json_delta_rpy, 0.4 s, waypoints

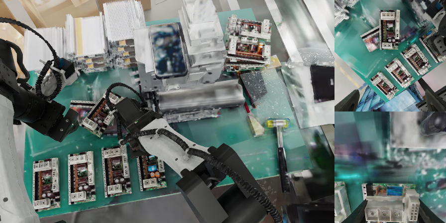R 300 0 26, 16 -1 -99, 1 -100 1, 62. L 336 189 244, 19 -16 -97, -64 -77 0, 93. Camera 62 -15 802, 40 -7 -91, -16 -99 0

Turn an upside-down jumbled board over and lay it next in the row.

{"right": {"position": {"x": -0.6, "y": -0.3, "z": 0.2}, "rotation": {"roll": 0.6, "pitch": -0.2, "yaw": 0.5}, "grip": 0.87}, "left": {"position": {"x": 8.3, "y": -3.5, "z": -6.3}, "rotation": {"roll": -0.3, "pitch": 0.2, "yaw": 0.3}, "grip": 1.00}}
